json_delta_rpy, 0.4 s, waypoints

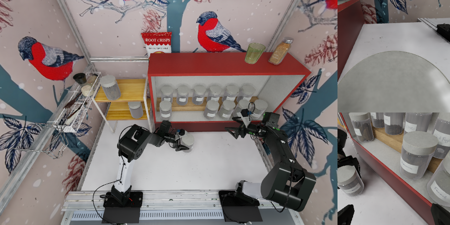R 333 -290 242, 62 69 -39, 74 -67 -2, 91. L 305 -58 74, -13 -96 -27, -99 13 1, 80. Camera -123 66 883, 65 0 -76, -1 -100 0

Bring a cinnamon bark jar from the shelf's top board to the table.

{"right": {"position": {"x": -0.1, "y": 0.1, "z": 0.2}, "rotation": {"roll": 0.0, "pitch": -0.1, "yaw": 0.1}, "grip": 1.00}, "left": {"position": {"x": -0.4, "y": 0.2, "z": -0.5}, "rotation": {"roll": 0.1, "pitch": 0.2, "yaw": 0.0}, "grip": 1.00}}
